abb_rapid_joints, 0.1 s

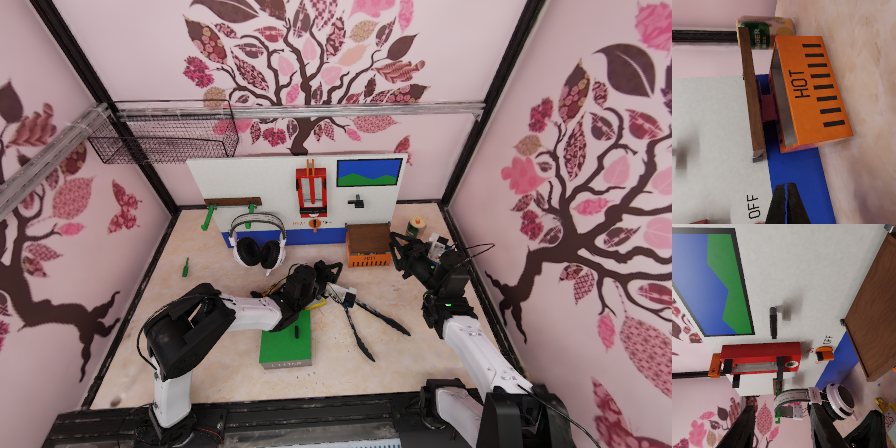R joints -4 63 30 29 -32 88, 361 -242 245, 88 46 -8, -7 -3 -100, 37. L joints -48 115 56 44 -4 88, 370 -93 106, 69 -67 -27, -20 18 -96, 0. Camera -73 -51 817, 66 -4 -75, -5 -100 1
T_ROB_R: MoveAbsJ [-4.3,63.1,29.5,29.0,-31.5,88.0], vmax, fine, tool0;
T_ROB_R: g_MoveTo 36.7;
T_ROB_L: MoveAbsJ [-47.8,115.4,56.4,43.6,-4.0,87.6], vmax, fine, tool0;
T_ROB_L: g_MoveTo 0.0;

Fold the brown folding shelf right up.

T_ROB_R: g_MoveTo 36.5;
T_ROB_L: MoveAbsJ [-48.0,115.2,56.8,46.4,-6.4,87.9], vmax, fine, tool0;
